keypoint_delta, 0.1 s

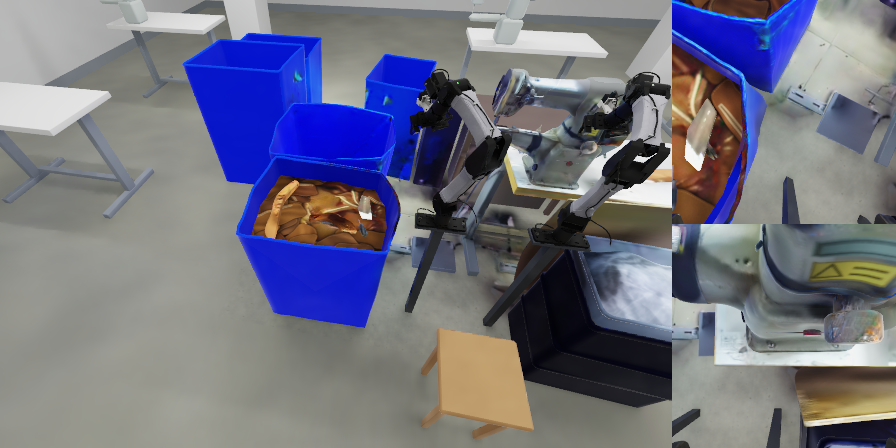R 983 637 1028, 9 87 49, 98 -1 -18, 92. L 342 649 1084, -14 87 47, 96 0 28, 92. Camera 951, 0 74 67, 100 1 0

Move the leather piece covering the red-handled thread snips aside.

L474498483459496519479493473
